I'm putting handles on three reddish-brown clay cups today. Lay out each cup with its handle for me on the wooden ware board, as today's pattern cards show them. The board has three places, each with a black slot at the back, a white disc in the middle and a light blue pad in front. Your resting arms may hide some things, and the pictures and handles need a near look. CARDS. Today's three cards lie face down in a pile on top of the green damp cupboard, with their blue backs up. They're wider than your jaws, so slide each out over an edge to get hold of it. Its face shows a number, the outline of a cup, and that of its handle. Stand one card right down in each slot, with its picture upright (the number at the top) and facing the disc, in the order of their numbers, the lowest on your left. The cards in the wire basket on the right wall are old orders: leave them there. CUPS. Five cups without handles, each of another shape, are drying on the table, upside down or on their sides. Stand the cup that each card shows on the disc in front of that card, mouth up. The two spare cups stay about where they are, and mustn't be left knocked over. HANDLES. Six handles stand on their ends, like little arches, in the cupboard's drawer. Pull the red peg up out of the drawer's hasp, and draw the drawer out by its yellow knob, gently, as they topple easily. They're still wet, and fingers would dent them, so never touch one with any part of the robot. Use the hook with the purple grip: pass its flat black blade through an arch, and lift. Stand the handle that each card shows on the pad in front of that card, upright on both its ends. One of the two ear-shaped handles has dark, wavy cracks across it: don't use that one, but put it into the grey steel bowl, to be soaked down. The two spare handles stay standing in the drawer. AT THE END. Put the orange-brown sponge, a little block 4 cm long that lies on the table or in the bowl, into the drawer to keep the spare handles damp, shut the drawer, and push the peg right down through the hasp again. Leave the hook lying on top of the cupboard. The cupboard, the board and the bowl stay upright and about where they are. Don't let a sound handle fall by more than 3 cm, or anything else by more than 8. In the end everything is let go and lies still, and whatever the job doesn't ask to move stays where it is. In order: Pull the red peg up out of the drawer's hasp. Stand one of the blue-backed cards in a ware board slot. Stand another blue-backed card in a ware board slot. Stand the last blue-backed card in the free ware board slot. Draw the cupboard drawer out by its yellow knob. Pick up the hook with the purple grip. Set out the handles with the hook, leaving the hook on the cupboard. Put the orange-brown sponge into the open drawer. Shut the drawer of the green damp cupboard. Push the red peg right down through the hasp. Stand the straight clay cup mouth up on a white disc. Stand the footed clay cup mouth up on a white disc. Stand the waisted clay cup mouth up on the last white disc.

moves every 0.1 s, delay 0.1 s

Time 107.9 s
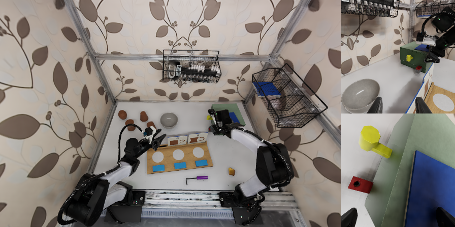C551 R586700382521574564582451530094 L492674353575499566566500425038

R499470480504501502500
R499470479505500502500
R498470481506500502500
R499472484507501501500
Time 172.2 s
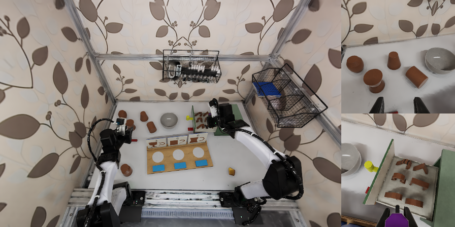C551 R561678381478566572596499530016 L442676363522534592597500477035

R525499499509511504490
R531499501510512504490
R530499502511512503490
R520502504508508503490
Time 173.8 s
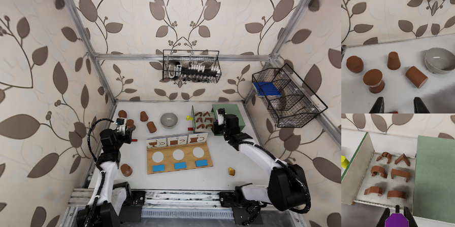C551 R573687378488557581599499516016 L442676363522534592597500477035

R501499502
R501499502
R501499502
hold
hold
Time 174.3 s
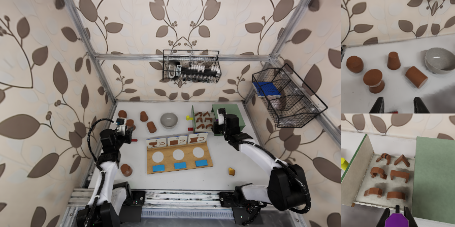C551 R574687378488557581599500515016 L442676363522534592597500477035

hold
hold
R499504502
R499507504498500499490
R498509505
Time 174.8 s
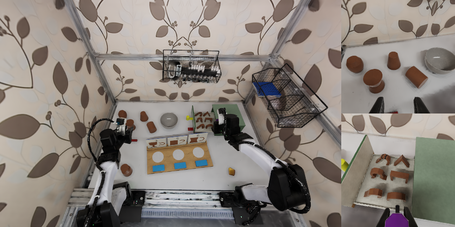C551 R574686378488556582599500514016 L442676363522534592597500477035

R498513505497500499490
R497511505497500499490
R497508506
R498505505
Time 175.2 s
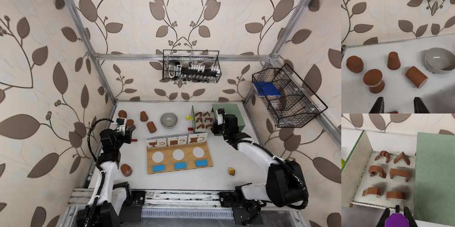C551 R573690379488559580599500514016 L442676363522534592597500477035

R499501504
R498499504
R498499503
R498499503
R499499503
R499499503
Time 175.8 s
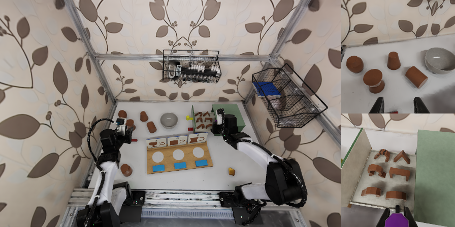C551 R573691380489559580599500514016 L442676363522534592597500477035

R500498503
R500497502
R500498501
hold
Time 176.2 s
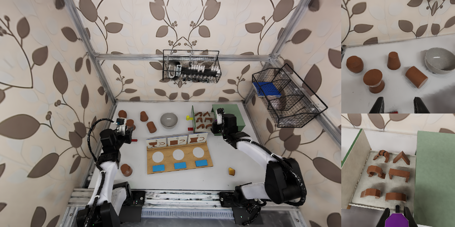C551 R573691380489559580599500514016 L442676363522534592597500477035

hold
hold
R499501500
R498501499
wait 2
R498500499
R498500499
R498500499
R498500499
hold
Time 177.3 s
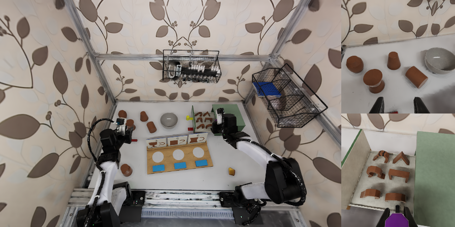C551 R573691380489559580599500514016 L442676363522534592597500477035

hold
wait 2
R500500502
R499500504
R498500508
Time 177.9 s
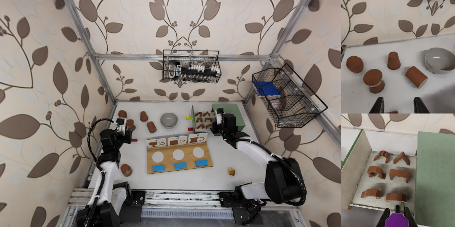C551 R573690381489559580599500514016 L442676363522534592597500477035

R498502511
R497503513
R497502513
R497501514
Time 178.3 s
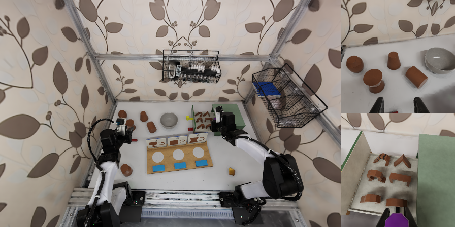C551 R572691384489560579599500514016 L442676363522534592597500477035

R497500514
R499488509504500501490
R500476504507500502490
R500473501508500502490
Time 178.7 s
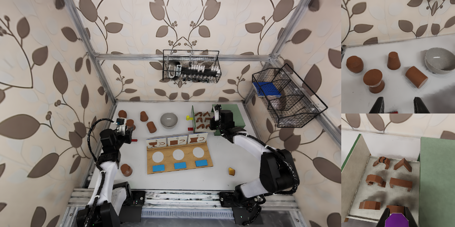C551 R572691387489560579599500514016 L442676363522534592597500477035

R501470500509500502490
R501470499509500502490
R501472498508500502490
R502476494503500501490
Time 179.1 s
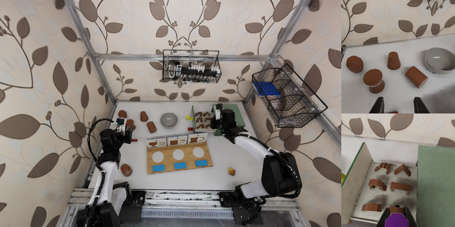C551 R572686387489556582599500514016 L442676363522534592597500477035

R503480491499500500490
R501467487497501500490
R499457485497502500490
R489448477
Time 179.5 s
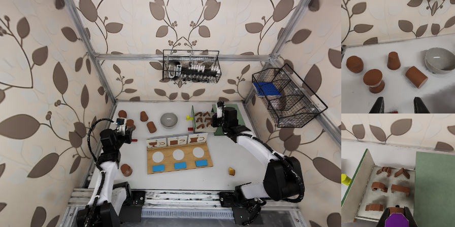C551 R572679386489556582599500513016 L442676363522534592597500477035

R481448469499503500490
R475455460498503500490
R476461457498504500490
R484472457498505500490
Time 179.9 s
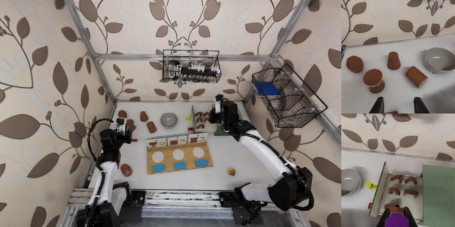C551 R561660378486553584599502515016 L442676363522534592597500477035

R490480458498506500490
R495488462499507500490
R498499462499507499490
R500509461499507499490
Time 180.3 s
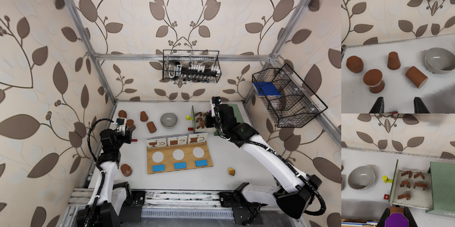C551 R553652366486553584599503515016 L442676363522534592597500477035

R502517459499506498490
R506520470498506497490
R508523472498506497490
R508525470500506498490
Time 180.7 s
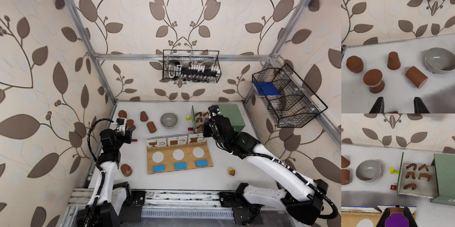C551 R549654354486552584599504514016 L442676363522534592597500477035

R506527464500505499490
R507529465502504501490
R509531469503506503490
R510530475503506503490
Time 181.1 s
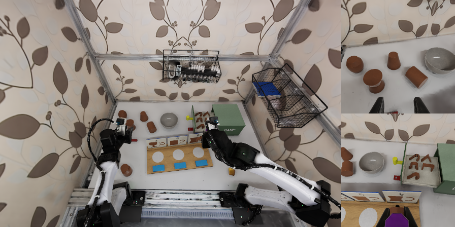C551 R547661343485551584599505515016 L442676363522534592597500477035

R511530479503506503490
R513530481503506503490
R515536479503506502490
R513526486503506501490
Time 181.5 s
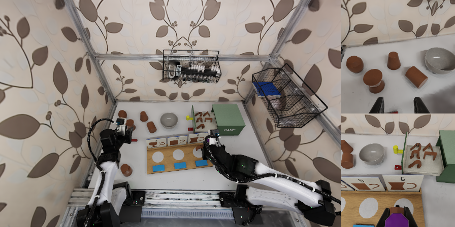C551 R548671334484550585599507515016 L442676363522534592597500477035

R514526488502505499490
R515526489502505498490
R516531486502504496490
R515529488501504495490
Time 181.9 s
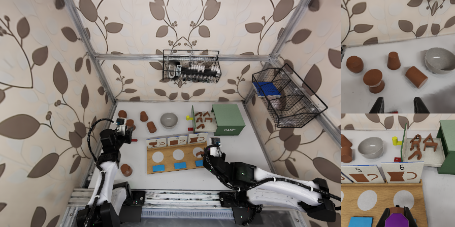C551 R549679329483550585599509514016 L442676363522534592597500477035

R516524491501504495490
R513521496502504495490
R511520498502503495490
R509519500502503495490
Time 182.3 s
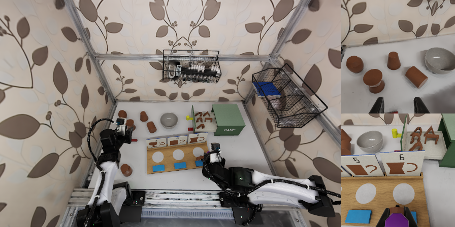C551 R550685325483550585599509514016 L442676363522534592597500477035

R506516501502502495490
R505515501502502496490
R505515501502502496490
R505515501502502496490
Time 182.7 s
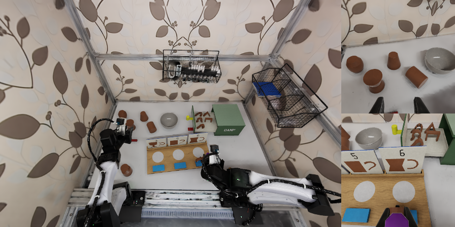C551 R549688325483550585599509514016 L442676363522534592597500477035

R506514501502502495490
R507511501502502495490
R509509501502502495490
R510508502502502495490
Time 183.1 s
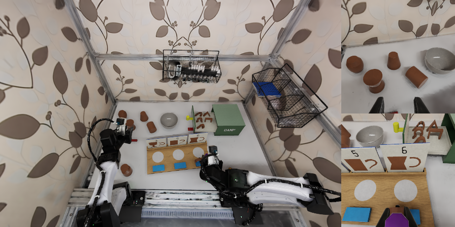C551 R548689325482550585598509515016 L442676363522534592597500477035

R510508502502502495490
R510508502502502495490
R511508501502502495490
R510506501502502495490
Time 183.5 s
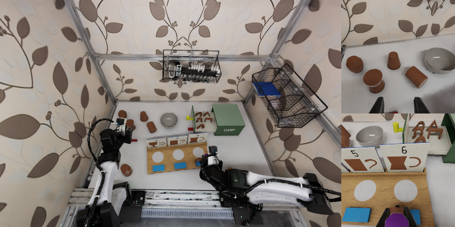C551 R548690325483550585599509515016 L442676363522534592597500477035

R507502501501502497490
R504500501
R503501500
R502501500
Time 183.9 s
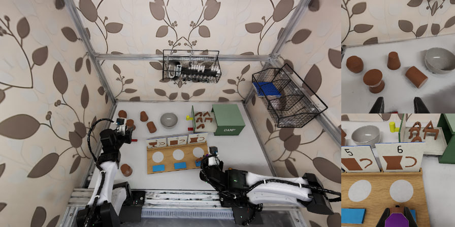C551 R550691325485549586599506513016 L442676363522534592597500477035

hold
hold
hold
hold
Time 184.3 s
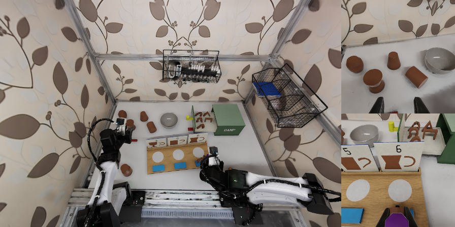C551 R551691325486549586599505513016 L442676363522534592597500477035

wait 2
R499501498500500499490
R498503495500500498490
R498504495
R498501496
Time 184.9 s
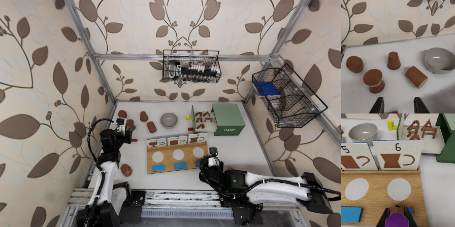C551 R551693324487550586599503513016 L442676363522534592597500477035

R500498499
R500497500
R499497499
R499497499
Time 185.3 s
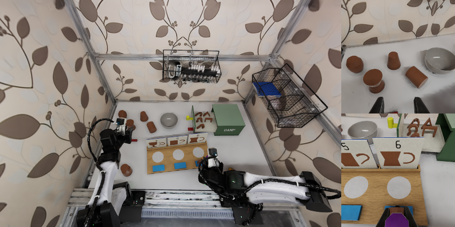C551 R551693324488550586599503513016 L442676363522534592597500477035

R499497499
R499497500
R499497500
R498497500
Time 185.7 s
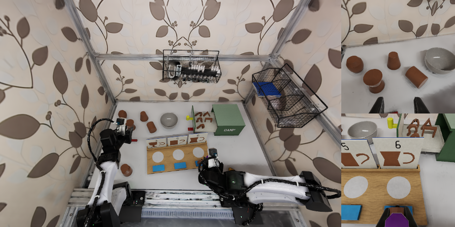C551 R551693324488550586599502513016 L442676363522534592597500477035

R498498500
hold
hold
hold
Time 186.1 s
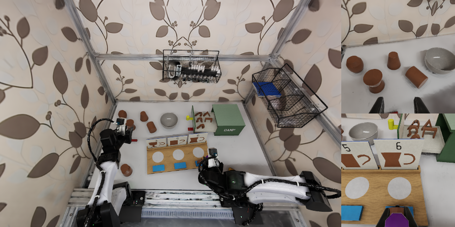C551 R550692324488550586599503513016 L442676363522534592597500477035

R500503500499500498490
R499506500499500496490
R499509500498500494490
R499511500498500493490
R500511500498500494490
R500511500498500494490
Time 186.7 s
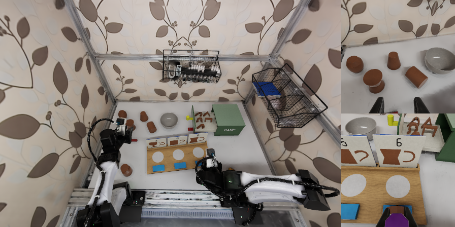C551 R550695324491551585599497513016 L442676363522534592597500477035

R501509500499500495490
R499508499499500496490
R497507497498500498490
R497506497
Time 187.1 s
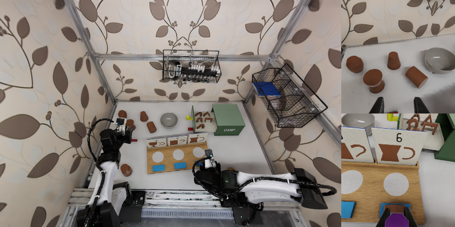C551 R550697324493553585599493513016 L442676363522534592597500477035

R498504498
R500503498
R501503498
R501502498
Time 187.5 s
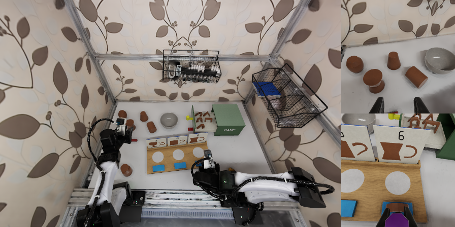C551 R549698323493553584599493513016 L442676363522534592597500477035

R502503499
R501502499
hold
hold
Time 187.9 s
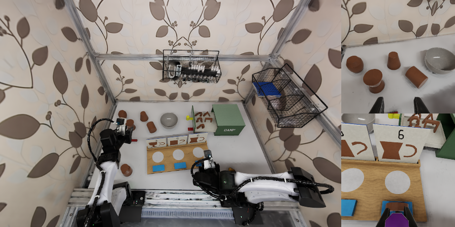C551 R549698323493553584599492513016 L442676363522534592597500477035

hold
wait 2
R501501498
R502501497
R503501494498500500490
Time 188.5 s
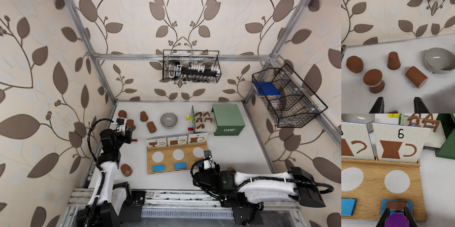C551 R549699322493554584599492513016 L442676363522534592597500477035

R504500492
R504500491498501501490
R505500491
R507501489498501500490
